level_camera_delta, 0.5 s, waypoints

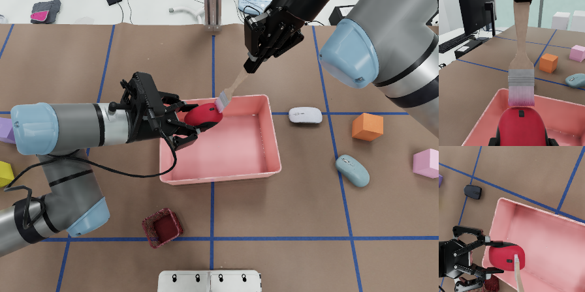R 65 346 291, -43 88 -22, 81 48 34, 6. L -43 476 245, 76 55 35, 42 1 -91, 56. Camera 684, 1 94 34, 100 -1 0

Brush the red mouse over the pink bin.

R487465494500500499494 L500499500500500500460
